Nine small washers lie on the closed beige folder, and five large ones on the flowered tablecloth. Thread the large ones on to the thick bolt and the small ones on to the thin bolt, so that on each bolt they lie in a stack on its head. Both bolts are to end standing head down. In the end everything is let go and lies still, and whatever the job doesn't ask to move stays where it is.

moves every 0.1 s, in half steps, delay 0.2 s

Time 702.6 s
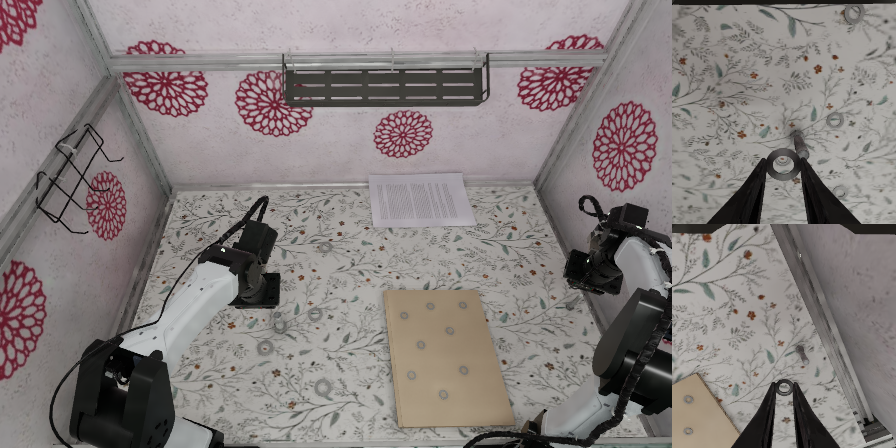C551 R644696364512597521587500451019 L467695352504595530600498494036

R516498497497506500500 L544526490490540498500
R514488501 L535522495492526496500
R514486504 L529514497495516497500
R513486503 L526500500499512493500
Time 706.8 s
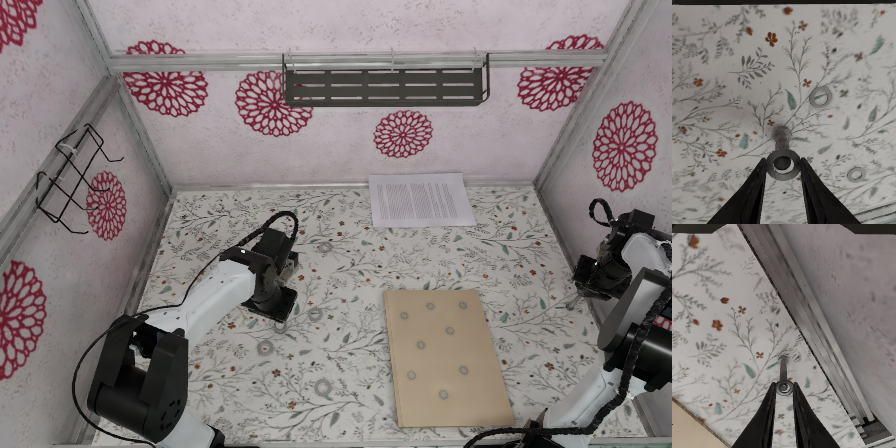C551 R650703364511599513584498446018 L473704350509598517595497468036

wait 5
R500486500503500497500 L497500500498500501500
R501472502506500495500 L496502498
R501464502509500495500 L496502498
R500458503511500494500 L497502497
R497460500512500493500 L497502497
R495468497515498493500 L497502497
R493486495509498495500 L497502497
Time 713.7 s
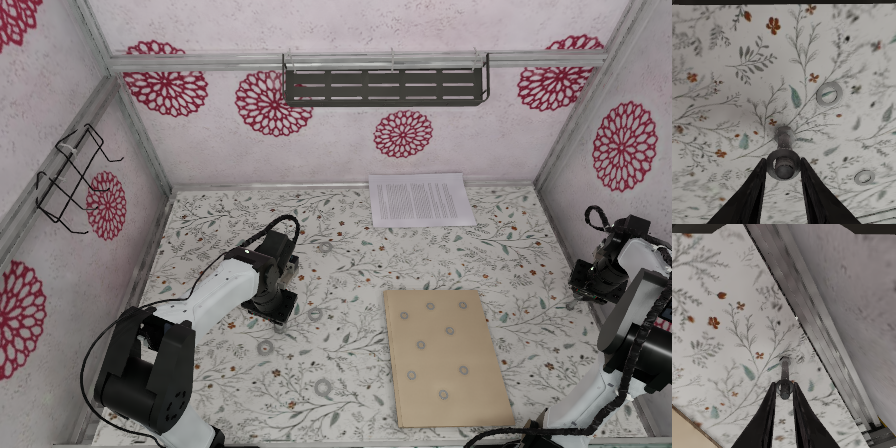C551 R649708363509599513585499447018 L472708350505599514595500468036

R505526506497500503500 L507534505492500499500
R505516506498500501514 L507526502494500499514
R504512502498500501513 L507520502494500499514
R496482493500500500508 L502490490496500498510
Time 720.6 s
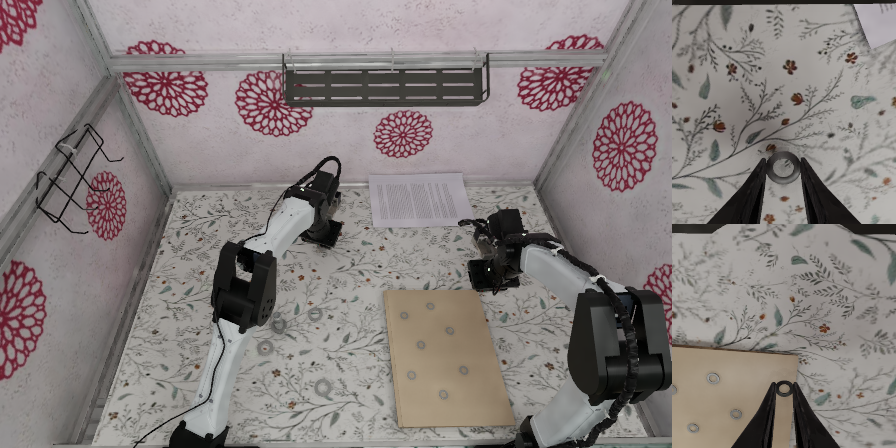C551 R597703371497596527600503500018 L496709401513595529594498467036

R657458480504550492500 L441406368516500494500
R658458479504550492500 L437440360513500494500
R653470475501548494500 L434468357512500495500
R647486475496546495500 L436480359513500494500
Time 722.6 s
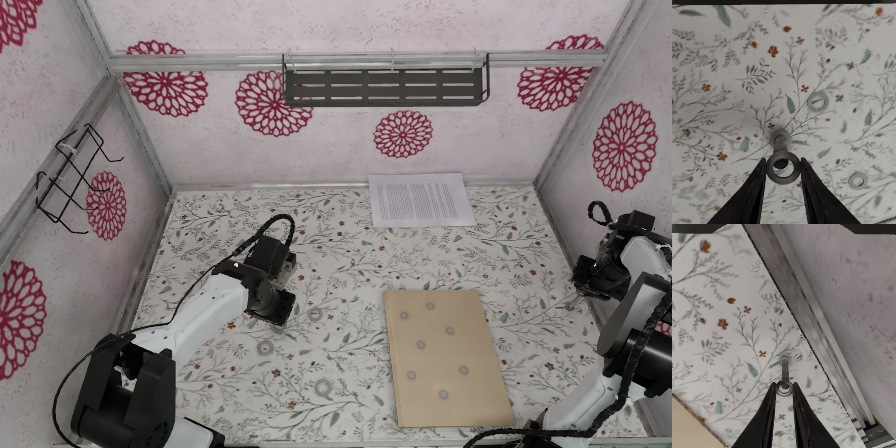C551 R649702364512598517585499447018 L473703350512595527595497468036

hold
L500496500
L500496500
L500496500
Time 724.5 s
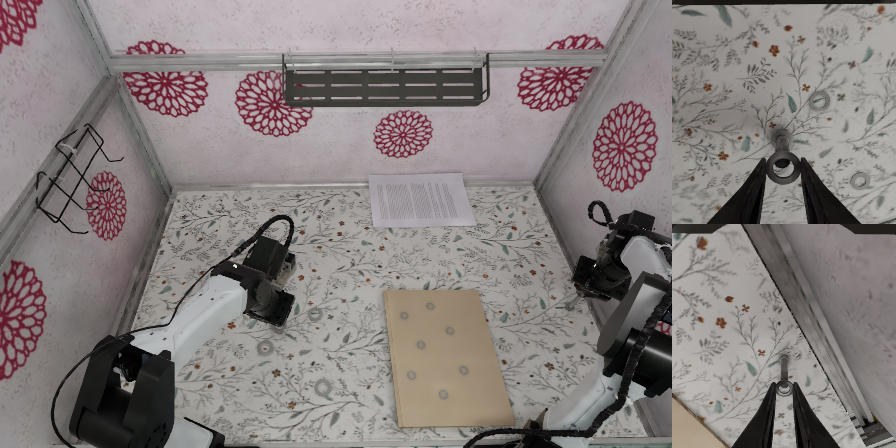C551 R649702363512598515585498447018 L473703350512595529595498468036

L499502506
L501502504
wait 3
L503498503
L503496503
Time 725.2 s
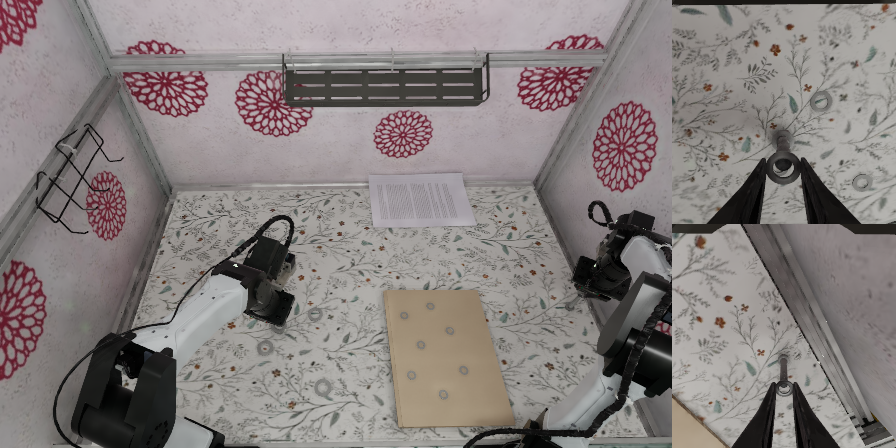C551 R649702363512598515585498447018 L473704350511595528595498468036

L501496502
L501496502
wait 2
R500504500 L500504500
R499506498498500501500 L499508498498500501500
R499512498 L499512498496500501500
R499514498497500503500 L499516496494500502500
R499516498 L499516496494500502500
R499516498495500504500 L499514496494500502500
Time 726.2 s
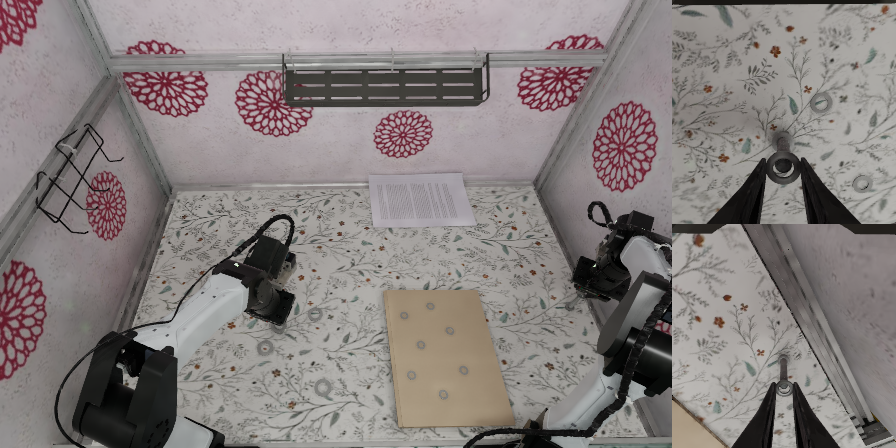C551 R649703363512598514585498447018 L473704351511596527595498468036

R499512498 L499510496
R499508498 L497508497
L499504498
L500504497
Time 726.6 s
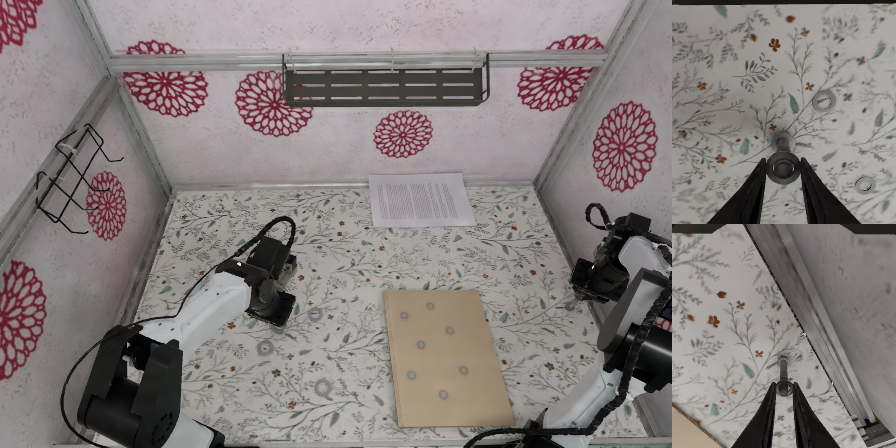C551 R649706363510599512585498447018 L473706351510596525595498468036

L499502498
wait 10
R501506502 L500508500
R503514503 L501516502498500501500
R503524503497500503500 L503526503494500502500
R503536503 L501534504493500504500
R504542505495500504500 L503536503493500504500
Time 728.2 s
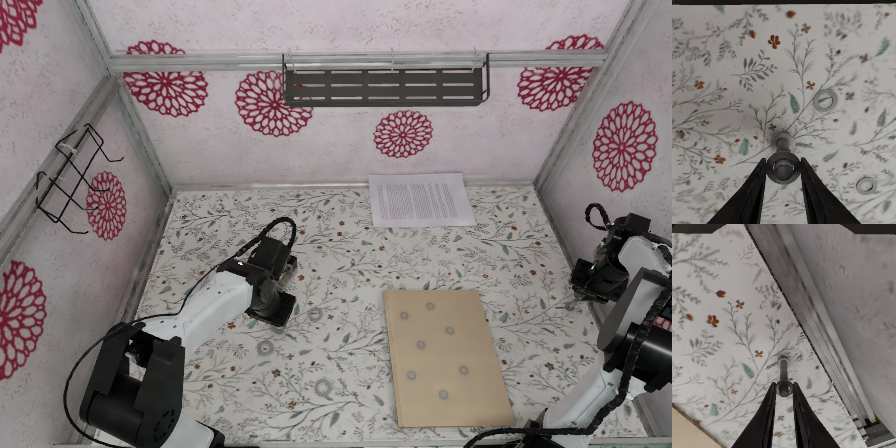C551 R649706363510599512585498447018 L473708350509597523595499468036

R504540505495500504500 L502530506494500502500
R503532503496500501514 L503522503496500501514
R503526503497500503513 L503516503497500500514
R495492491500500500508 L499488493500500500510
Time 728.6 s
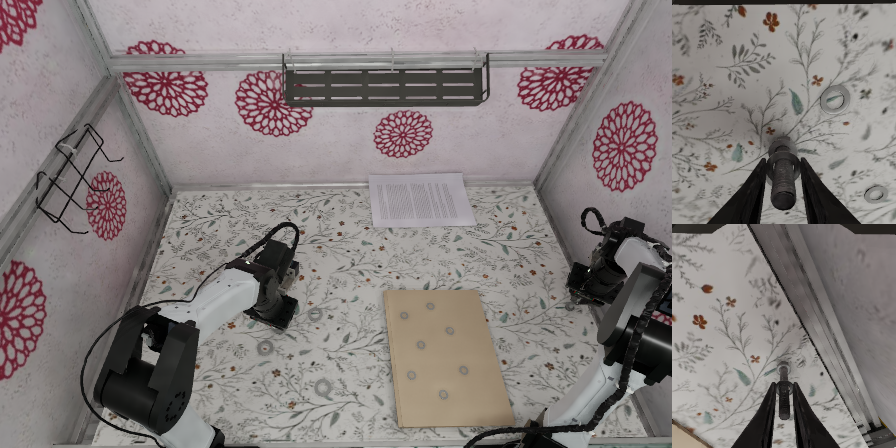C551 R649712363508599508585498447022 L473713350507598518595499468039

R488466482 L494466484
R465438467502496499500 L492438462502502499500
R445412455502494499500 L490414444503504497500
R399428472504478499500 L521432428505518496500
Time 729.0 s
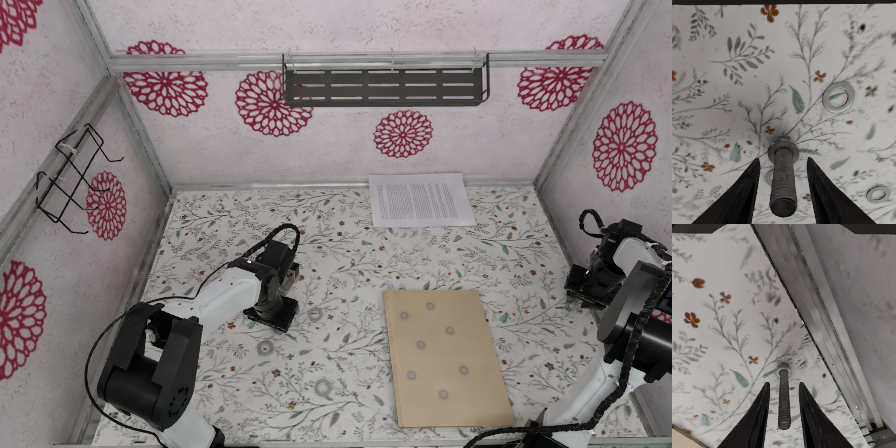C551 R648710361507600507585498447031 L472711349507598516595499468049

R361460495504462499500 L554466417503532497500
R326500511504448502500 L594510400499550498500
R316516519505442503500 L609542387497560500500
R321512528510440502500 L612552387499562498500
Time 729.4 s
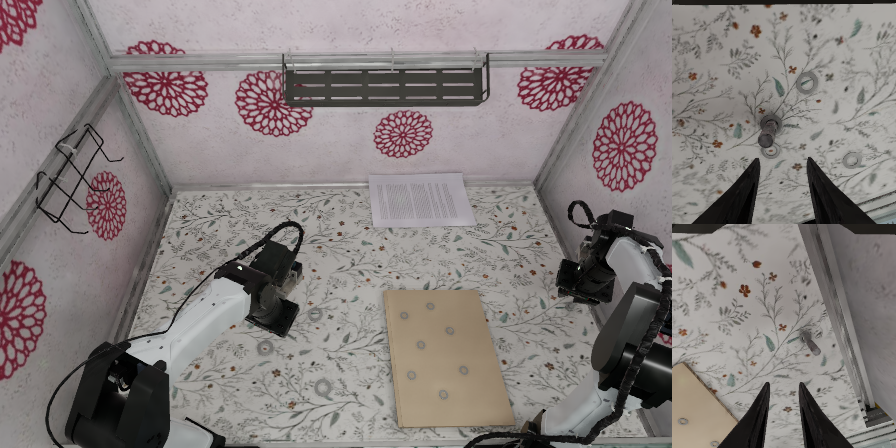C551 R629701360507599511593497463031 L479702339511597520589499454049

R323502537518440503500 L615546398504560492500
R323500539519442505500 L589548422505546488500
R322500535519442508500 L562558436504534489500
R321502531518444509500 L525560458502518493500
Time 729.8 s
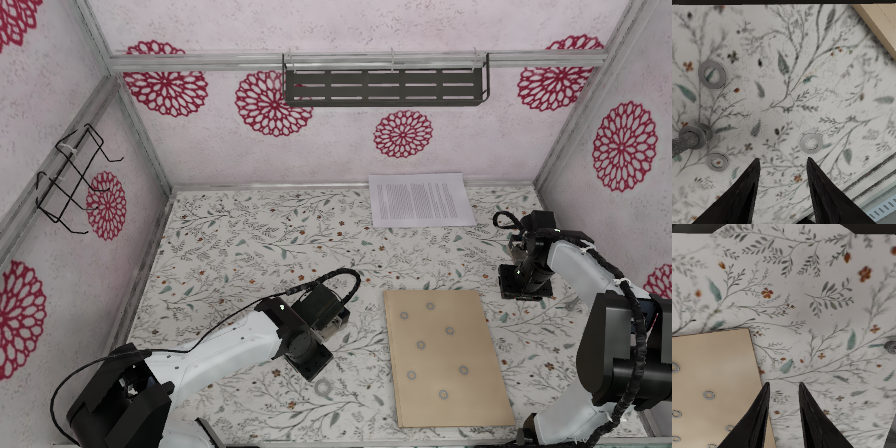C551 R599704364502599514600499497031 L496709321517597515567499426049

R321508528515446509500 L508552472501508494500
R349526518511454507500 L504532486501504494500
R375540515509464508500 L505518491
R428540507508480506500 L505512491
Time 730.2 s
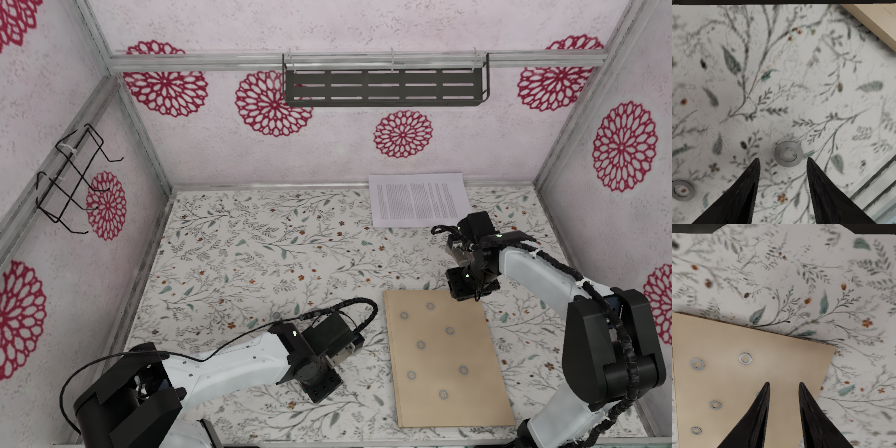C551 R571706365494598518596501528031 L498716317519597514562499422049

R466540502507490505500 L501514489
R489530499504496505500 L497514487
R492522499 L496514485
R491512505 L497512487
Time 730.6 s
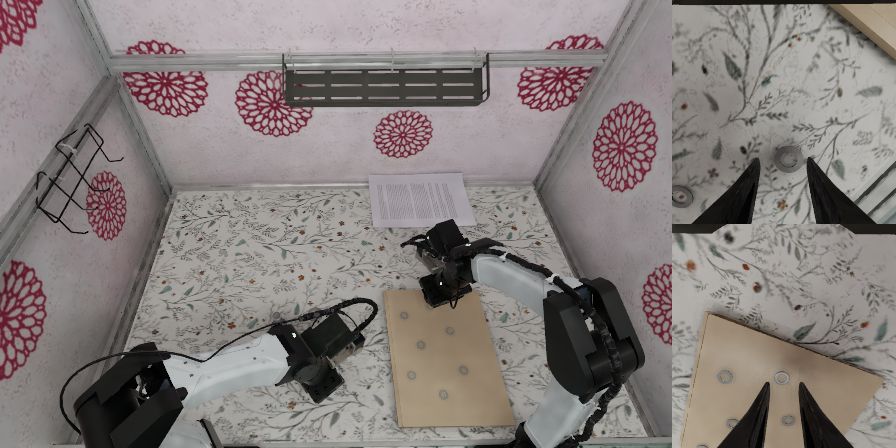C551 R564712365491598519593501536031 L499717318521597515562499422049

R491510502 L501506492
R492512499 L503502495
R493512498
R495510497
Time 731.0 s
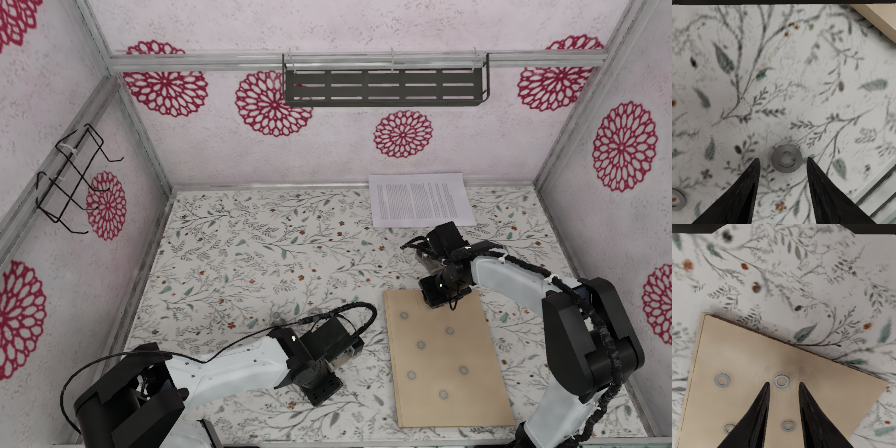C551 R563712366490597520593502536031 L498718316521597514561498421049

R496506498
hold
hold
hold
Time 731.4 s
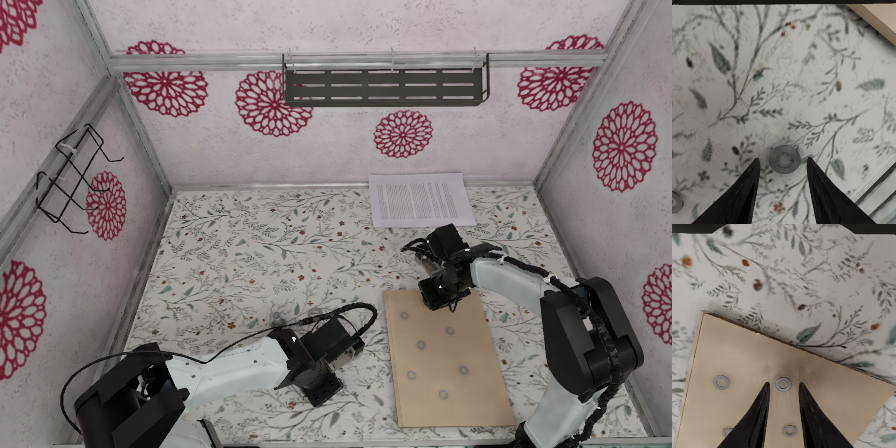C551 R563713366489597520593503537031 L498718316521597514561498421049

hold
hold
R498506504503500500500 L503502503502498499500
R495510509507500502500 L507506505503500495500
R499520496503500500500 L505510503
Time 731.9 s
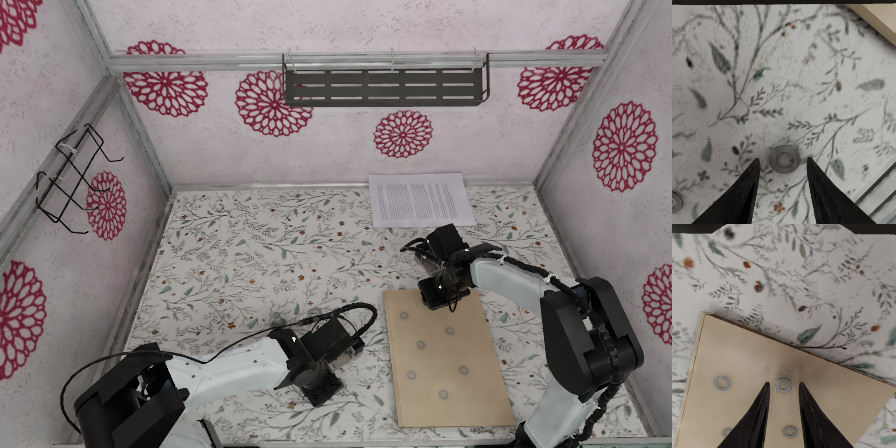C551 R563713366489597520593503537031 L498718316521597514561498421049

R504524483496500498500 L503512500
R506520479495500497500 L495514497500500500500
R505516481495500497500 L488514492498500504500
R506520479495500497500 L485514489
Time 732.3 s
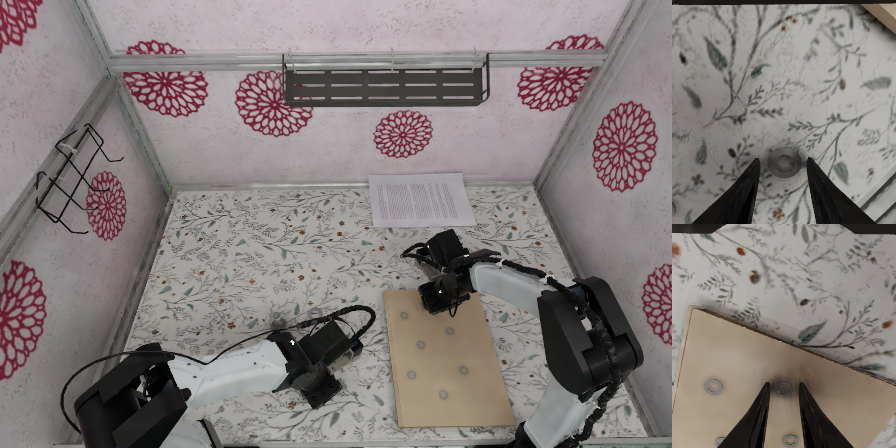C551 R563716365489597520593503537031 L498720315522596514561498421049

R507522476495500497500 L485514489497500505500
R506518482495500497488 L485516489
R503514487495500497488 L481518487497500505500
R503514487495500497486 L487514490497500505488
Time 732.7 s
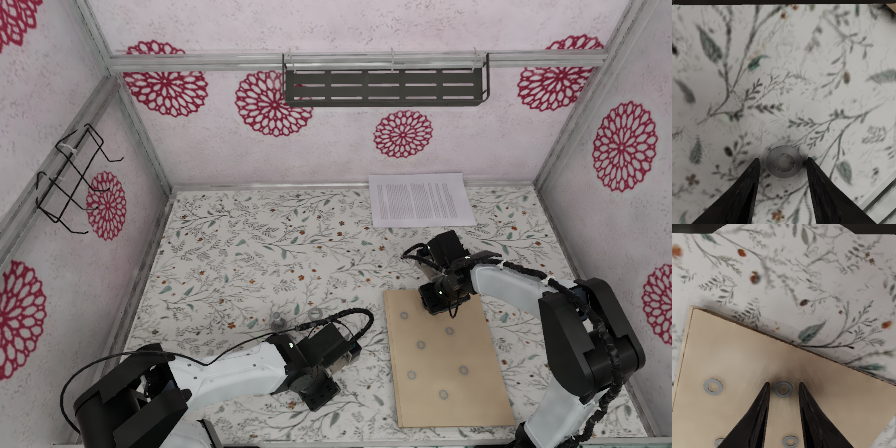C551 R563716365488597522593503537026 L497721315522597514561498421049

R503512487493500495492 L489510493498500504488
R502488499495500497494 L492510494497500505485
R500462510495502497494 L492508494497500505491
R531438516496512498494 L500482503497500505494
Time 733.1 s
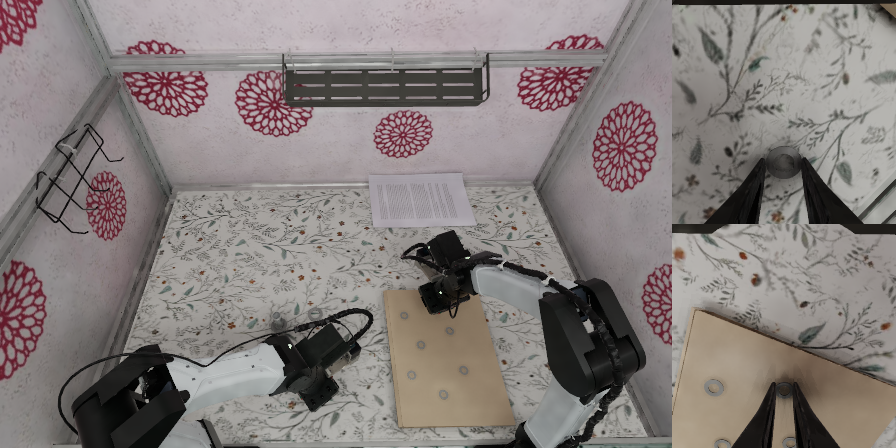C551 R563716365488597522593503537018 L497721315523596515561498421036

R563420523500522497504 L510456512497498505494
R619426513503538497500 L496418545502484499494
R659430504506548498500 L481386578508470491504
R675430499510554497500 L439378605514452486500
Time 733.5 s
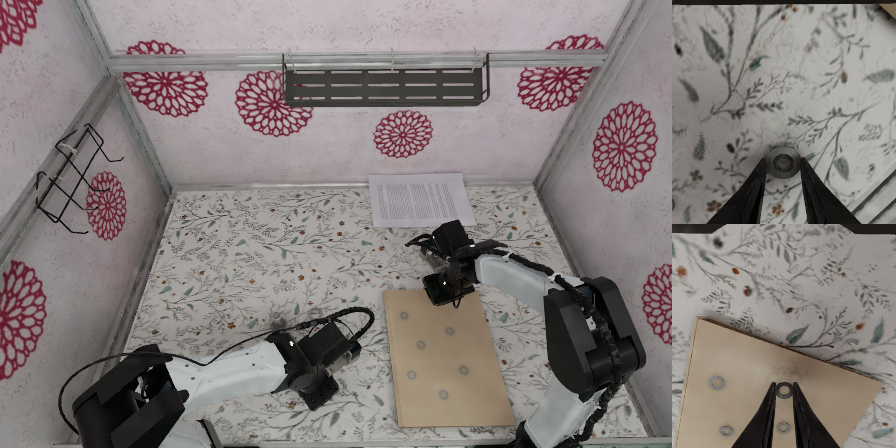C551 R570710368491597520596503529018 L498717316522597514562498422036

R677442489509556495500 L411376615519444485500
R675452483505556493500 L392404617514440491500
R674456482504556492500 L386430617507438496500
R674452482504556492500 L403478596495450504500
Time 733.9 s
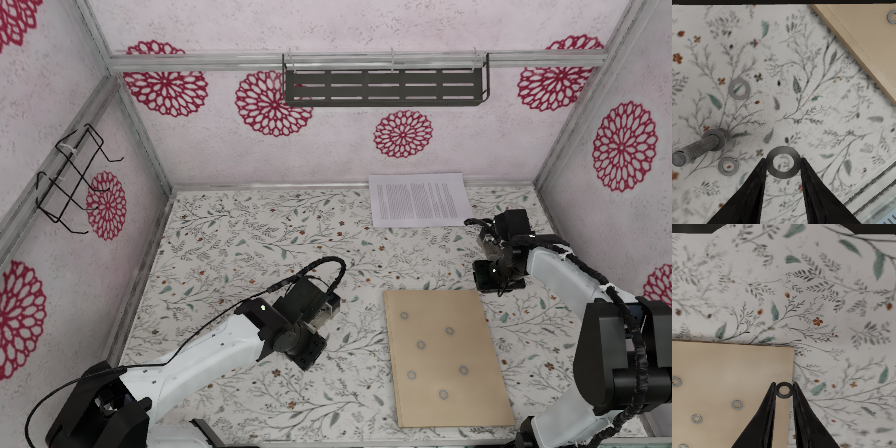C551 R599702369498596527600503497018 L487700335523593529583497444036

R675442486508554491500 L422516575485462510500
R671444491508552491500 L452536542480478511500
R669458488504550492500 L470532527482488510500
R634498486492540496500 L484508518494494505500
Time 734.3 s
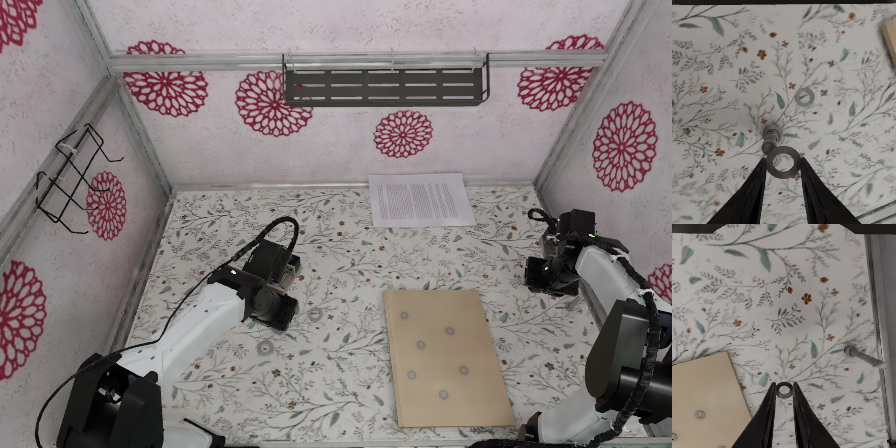C551 R627697365509596528594501466018 L474702348513596526594497466036

R602528486484530503500 L491492518
R561536489483518504500 L490492510
R538528492485512504500 L490492510
R522504495493508501500 L490492510
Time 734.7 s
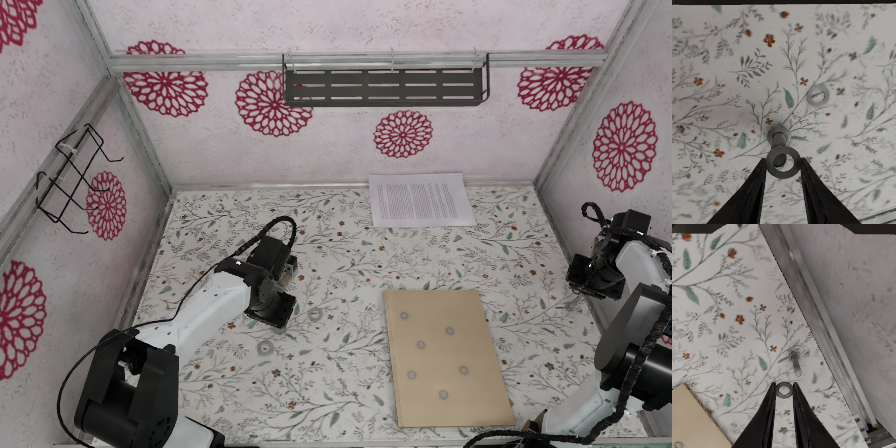C551 R646702364512597520586500450018 L474704348511597523594497467036

R516490497499506498500 L490492510
R511492494499506498500 L493492511
R509492495 L496492508
R511492494 L498494507
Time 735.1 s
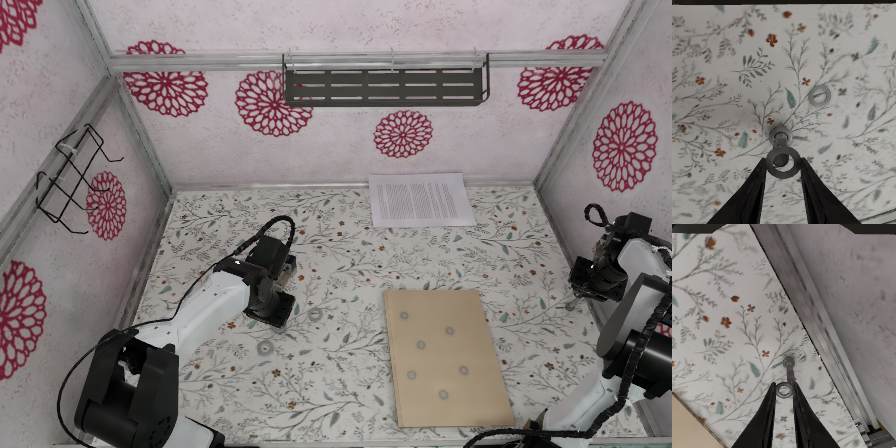C551 R647703364511598518586500449018 L473704349511597523595497468036

R511492494497504497500 L497496503
R509492495
R506492498
R504492499
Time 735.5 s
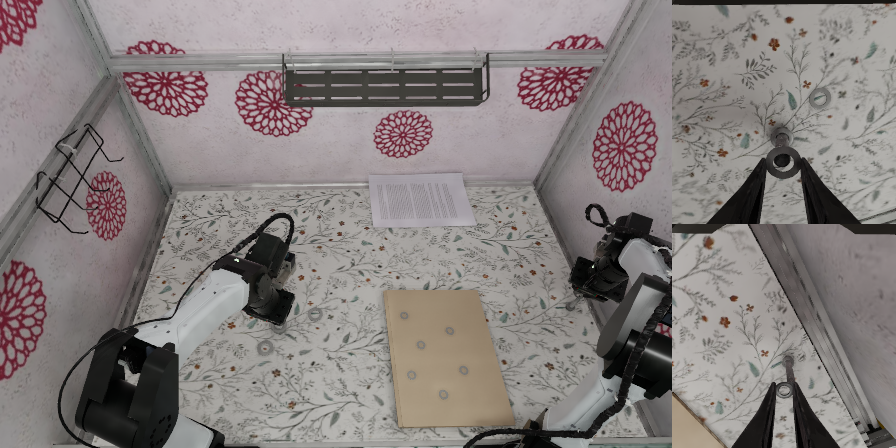C551 R648703363511598517585499448018 L473703350511597524595497469036

R503494500
hold
hold
R501496502
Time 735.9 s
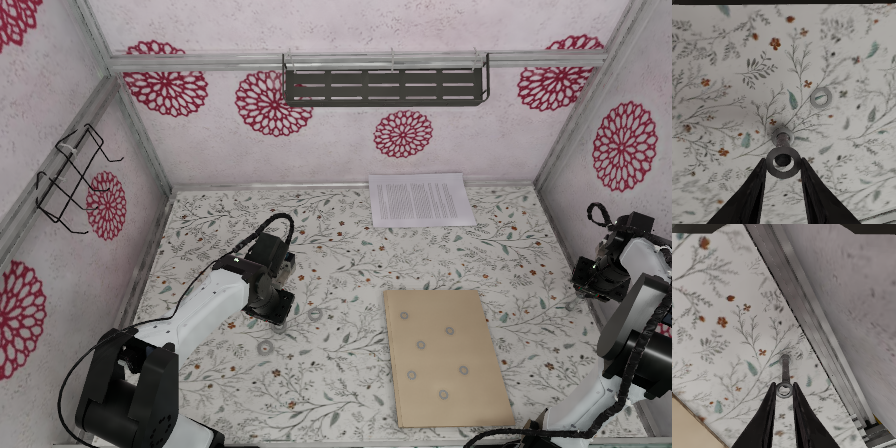C551 R648703363512598517585498447018 L473703350510597524595498469036

R501498502
hold
R503500503
R507502505500502497500
R505502503
R504502502
R501502502
R501502502
R500504503
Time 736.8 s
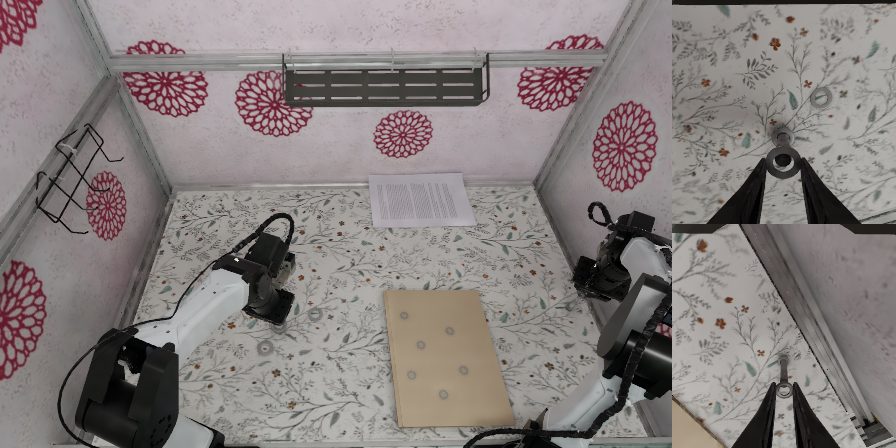C551 R649702363513598516585498447018 L473703350510597524595498468036

R500504503
R500504503
R500504503
R500504503
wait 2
R500504500
R499504498
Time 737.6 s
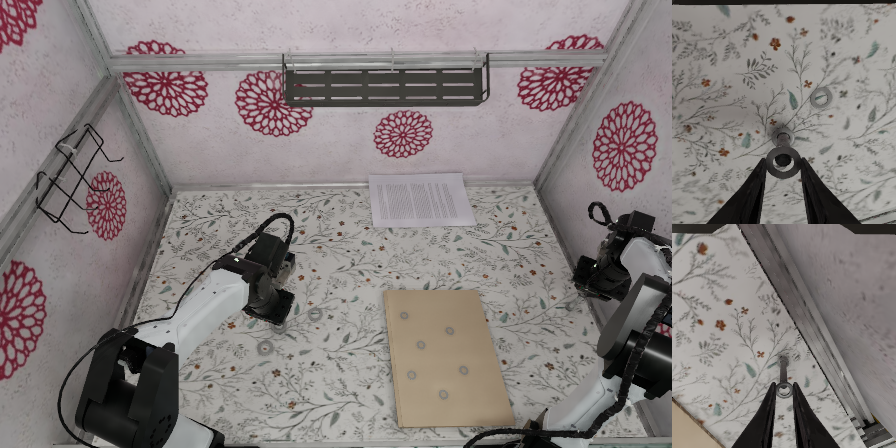C551 R649702364514598517584497446018 L473703350510597524595498468036

R499504498
R497504497
R499504498
R499504498
R499504498
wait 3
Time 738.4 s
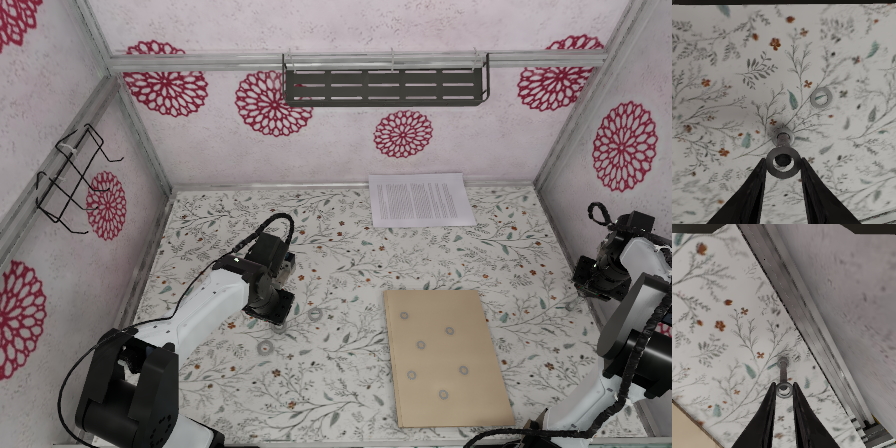C551 R649703363514598517584497446018 L473703350510597524595498468036

R496500498500498503500
R496502498
R494502499
R497500500
R497500500
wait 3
R499502498 L500504500498500501500
R499506498 L499508498
R499510498497500503500 L499512498496500501500
R499514498 L497518497494500502500
R499514498 L499522496493500504500
R499512498497500503500 L499526496490500503500
R499508498 L499522496493500504500
R499506498 L500514497494500502500
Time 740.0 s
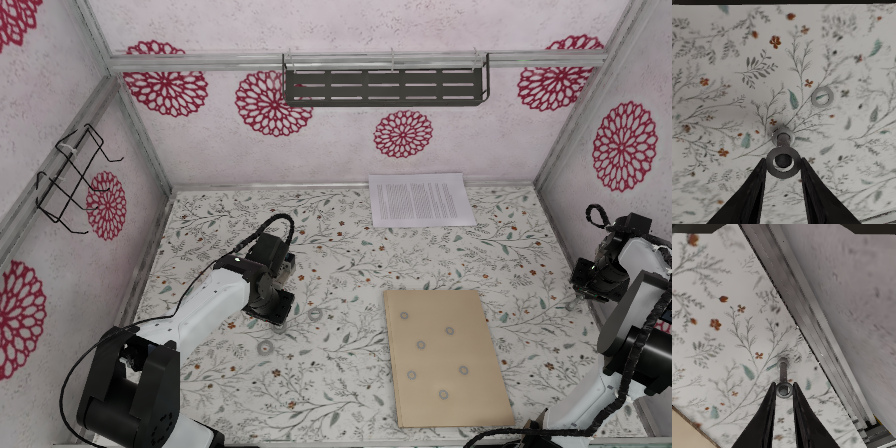C551 R649705363513598515584497446018 L472704350510597522595498469036

L500510497
L500508497
L500510497
L500510497
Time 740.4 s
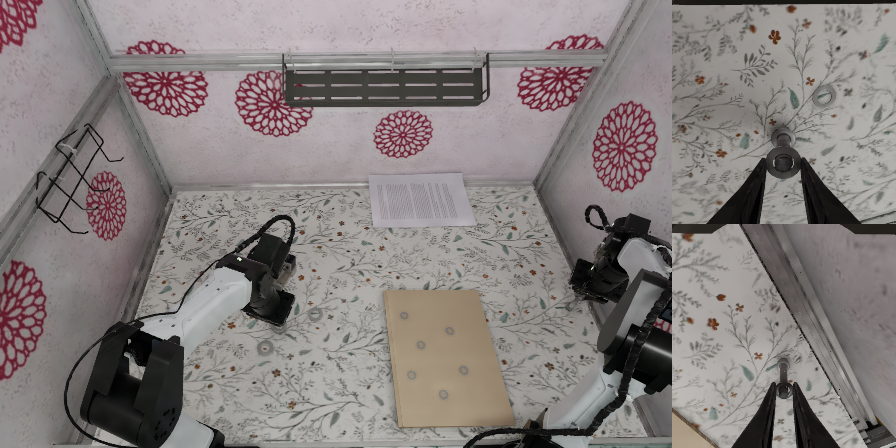C551 R649706363512598514584497447018 L472705349509597521595498469036

L500508497
L500506497
hold
hold
hold
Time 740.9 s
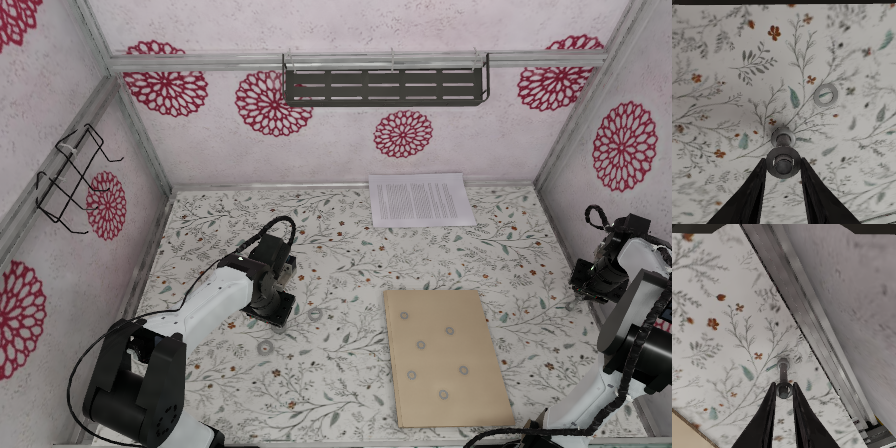C551 R649706363512598514584497447018 L472706349509598520595498469036

R501506502 L500508500
R503512503 L501514502498500501500
R501522504497500503500 L501524502494500502500
R501532504495500504500 L501530502493500504500
R501536504495500504500 L501530502493500504500
R504532507497500503500 L503526503494500502500
R502522506498500501514 L503518503497500500514
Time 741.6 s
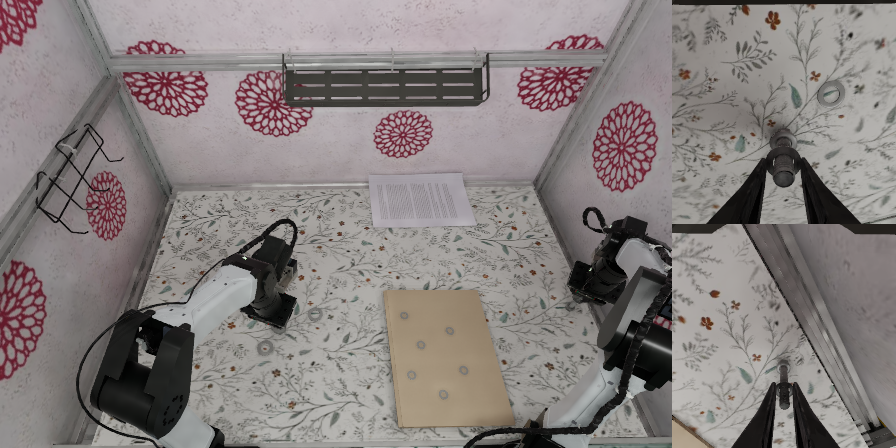C551 R649710363510599511585498447018 L472710349507599515595498469036

R501518504498500501513 L503514503497500500514
R495490494500500500508 L497486490500500500509
R489468483 L492462475
R468440467500498500500 L484428456503500497500
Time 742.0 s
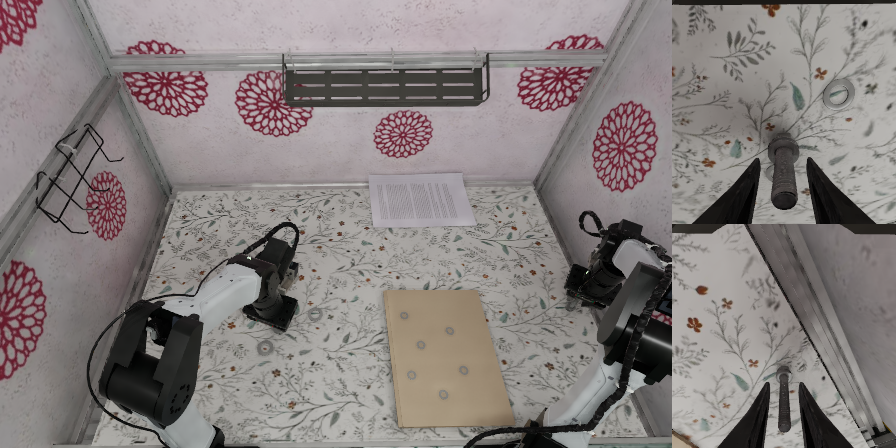C551 R649712363509599510585498447030 L472713349506599513595498469049

R449412454503494500500 L479396442509500495500
R408418464506480498500 L496400464515508493500
R371442479507466499500 L512420490516516492500
R339480490504452502500 L558454535509538495500
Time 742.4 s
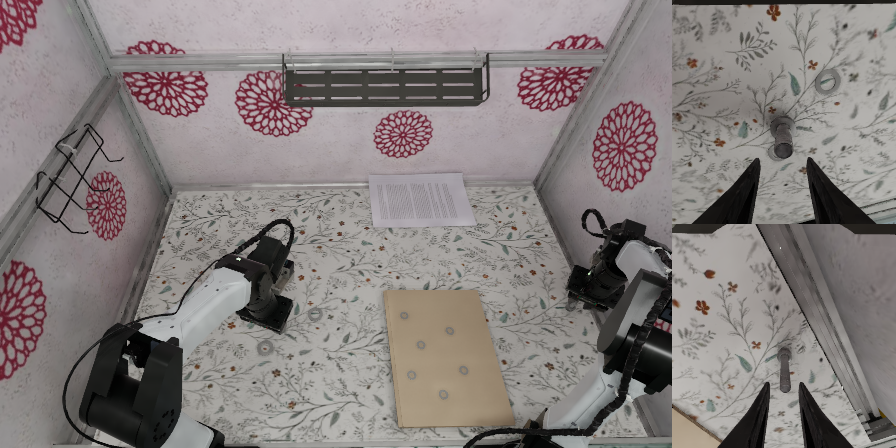C551 R644703358509599511585498448030 L470700344508598519595498469049

R329500493504446502500 L593472569503558497500
R333504492507444502500 L626498588500574497500
R338500498514444501500 L635522589499578496500
R341496501518442503500 L604560554499564496500
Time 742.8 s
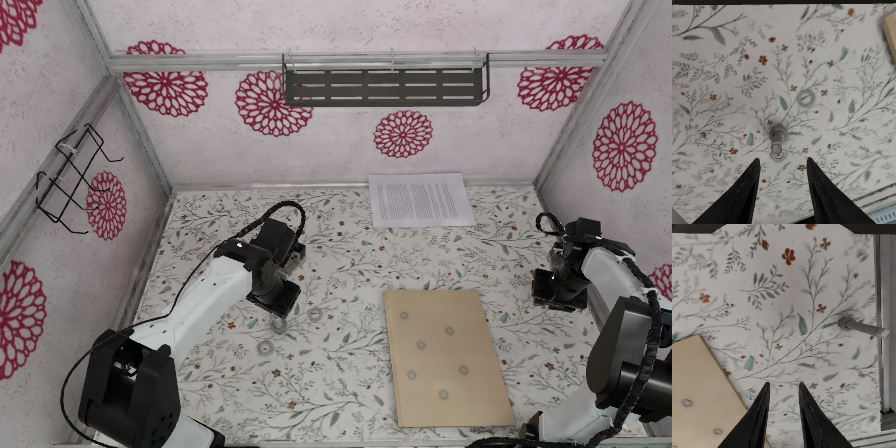C551 R616704355504599511597499475030 L481694355513597521586500449049

R339498503518440503500 L574584533501548494500
R339502500517440504500 L535598502501528494500
R341504499518440506500 L515604487501516494500
R377518492516452507500 L505586478501510494500
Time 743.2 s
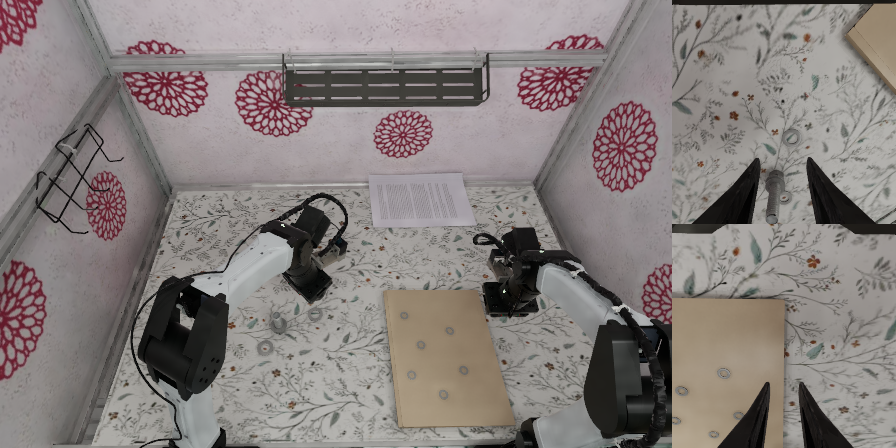C551 R589706353498599515600501510030 L493706363517597516570499429049

R409528490514464507500 L507562484502508493500
R454530494512482505500 L513530494504506492500
R479524499511492504500 L516516497504506492500
R489510509511496504500 L513510494499506493500
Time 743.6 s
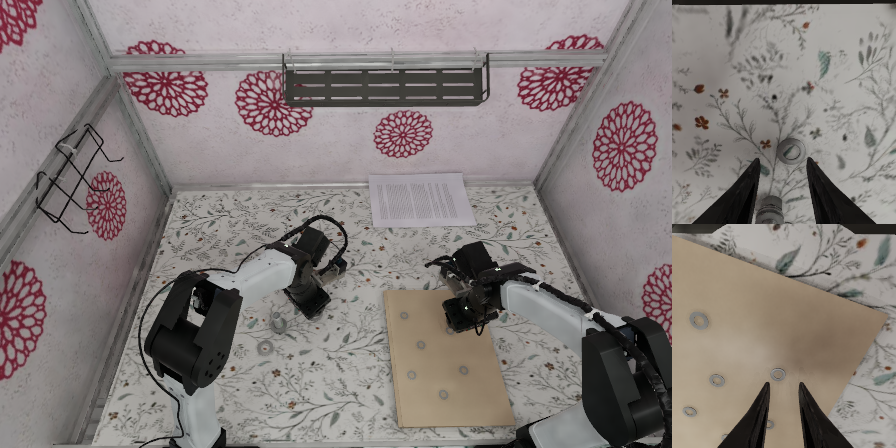C551 R573712349492598516595503532030 L491717361517597515569499428049

R492498512510498502500 L510512487498506494500
R490492516510498502500 L507514484496506495500
R492492512508498504500 L507514484495504497500
R492492509507498502500 L506510485495504497500
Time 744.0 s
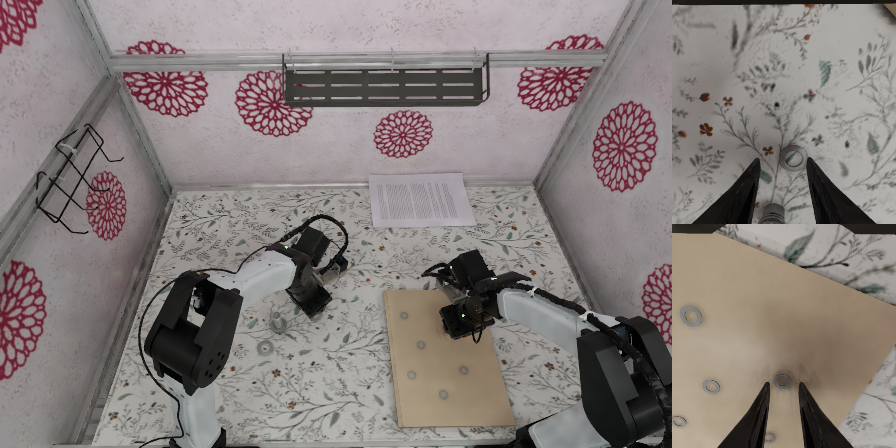C551 R573714349491598517595503533030 L492717362519597517568500427049

R492492506507498502500 L506504492
R494494505 L503504495
R495494504 L500502497
R498494504
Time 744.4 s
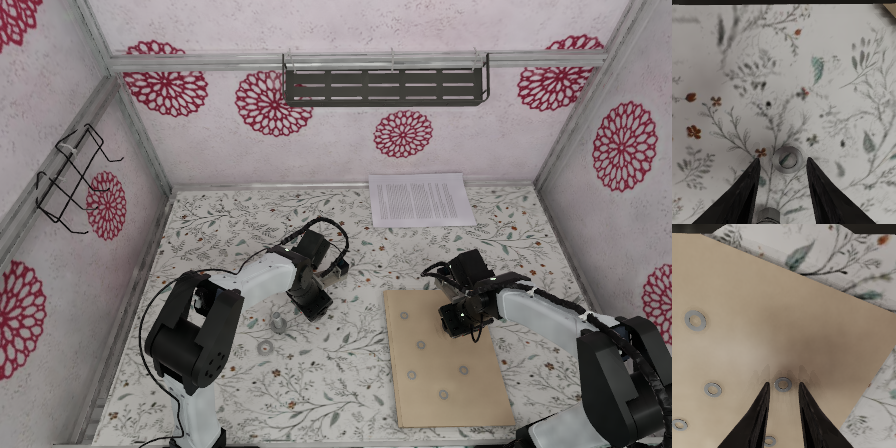C551 R572714350491598519594503533030 L493718360521597515567497426049

R500494503
R500496500
hold
hold
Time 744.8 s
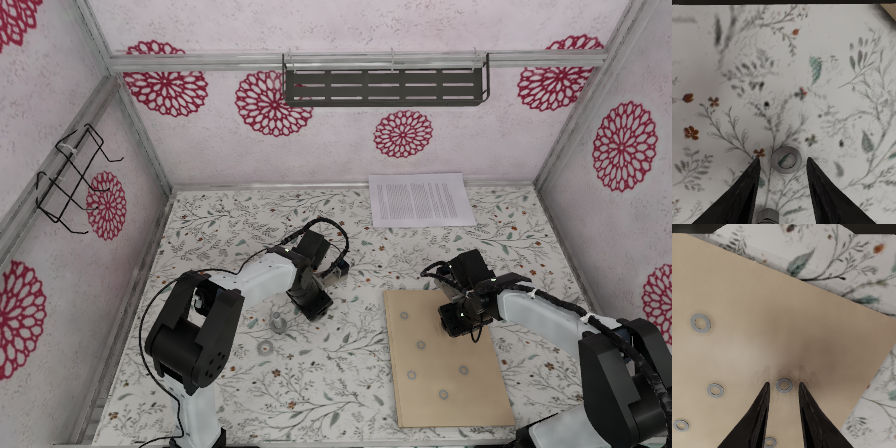C551 R572713350490597521594502533030 L493718360521597515567497426049

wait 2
R498504504501500502500 L500504500503500500500
R496508508504498502500 L500510503504500499500
R497512505 L499514498
R498514501 L497514500
R501518492497500500500 L496512495500500500500
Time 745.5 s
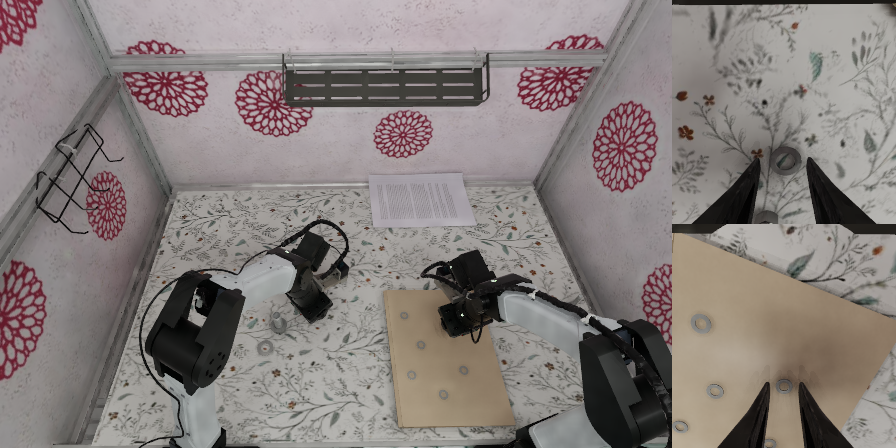C551 R572714350490597522594502534030 L493720359521597514567497426049

R504520483494500499500 L494512489498500501500
R505520481493500498500 L491512486497498503500
R505520481493500498500 L488518482495498504500
R505518481493500498500 L488520479495500504500
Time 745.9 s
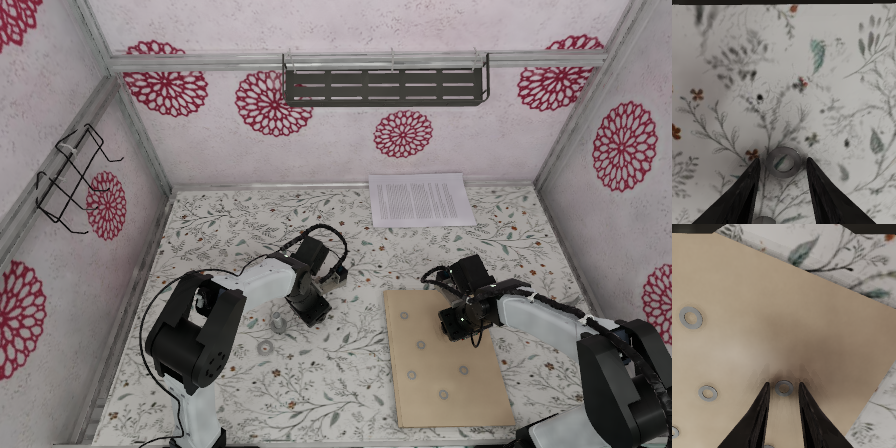C551 R572716349490597521594502534030 L492721358521597514567497426049

R506522479493500498500 L487524477494500505500
R504518483493500498489 L489520483495498504488
R502514490493500498489 L493514488495500504488
R504512492492500496486 L494514487494500502486
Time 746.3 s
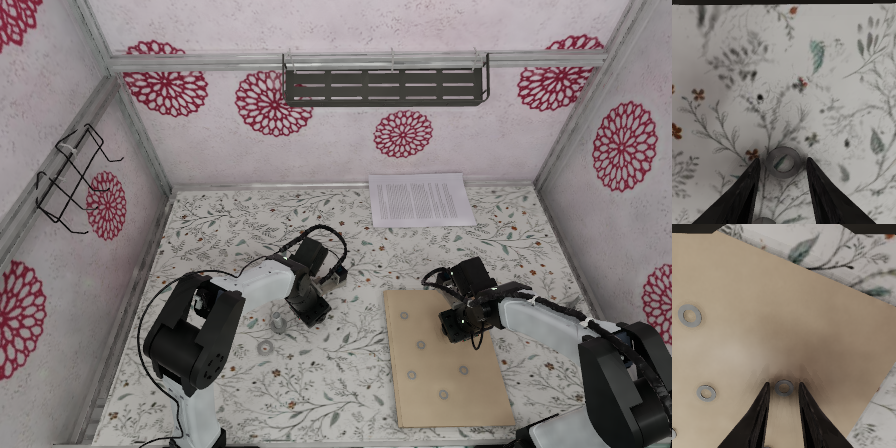C551 R572716348489597522594503534026 L492721358521596516567498426044

R504512492492500496492 L494512487494500502492
R503488503492502496494 L497486497494498502493
R499466514493502498494 L504462507494498502494
R524442529495512497494 L495408509502488499494
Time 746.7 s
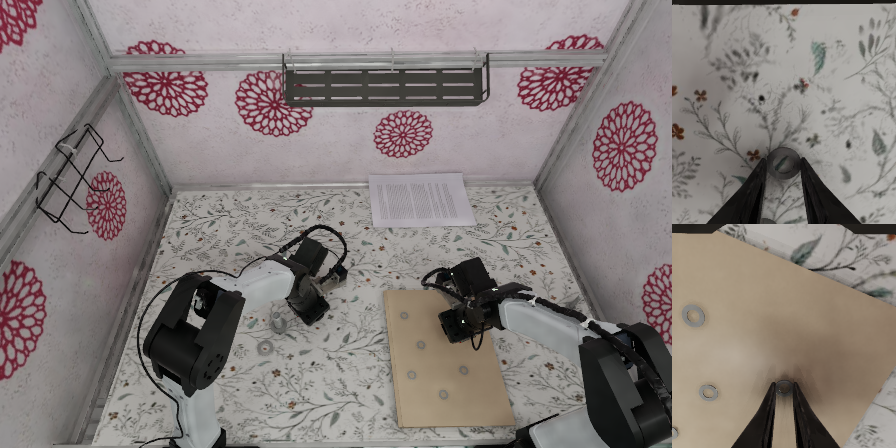C551 R572716348489597522594503534018 L492721358521596516567498426036

R550430539497522497504 L489360515514480491504
R603440537497540497500 L457340491523462487500
R639450531499552496500 L432330473530448483500
R659454527501558494500 L404382455523432487500
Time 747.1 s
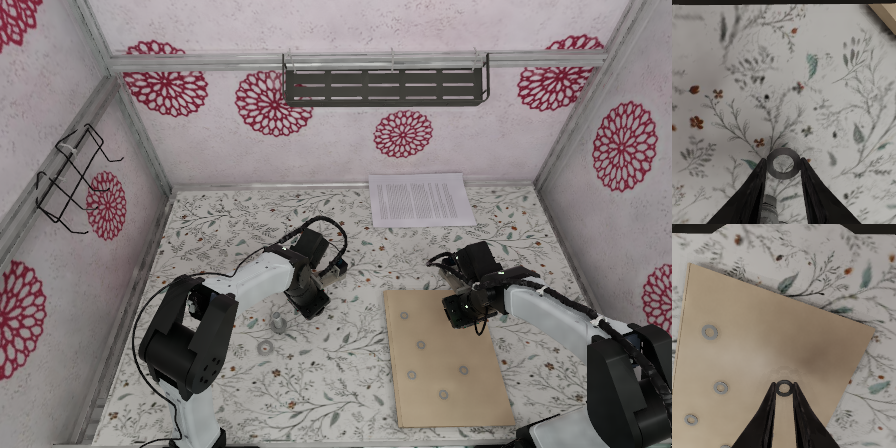C551 R577707355491597524597503525018 L492708358522596518570497429036

R662450530503558495500 L385444439506422492500
R662446533506556495500 L402516456487434503500
R663450532505556493500 L422550481478446511500
R664462526502554493500 L449550501480464511500
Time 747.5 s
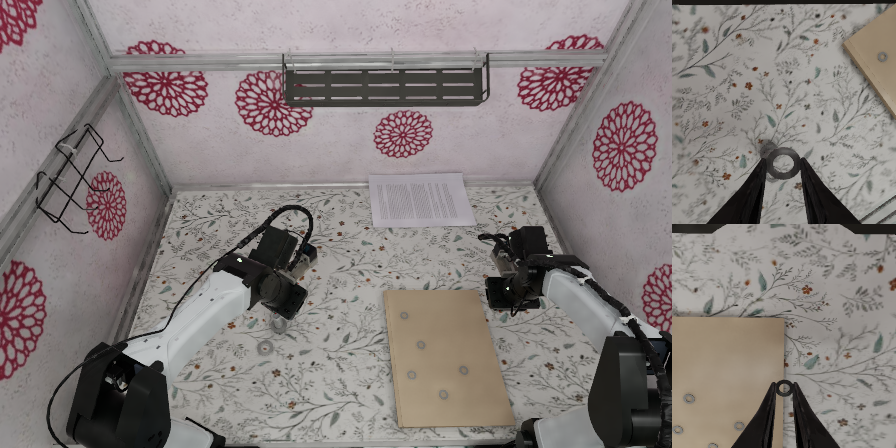C551 R603699359500596529600502492018 L479695349521593531588496453036

R664474520498552494500 L461546506483476511500
R662490512495550497500 L473524504491484508500
R661498507492546499500 L479506507498488507500
R628524501487536503500 L484496506503490503500
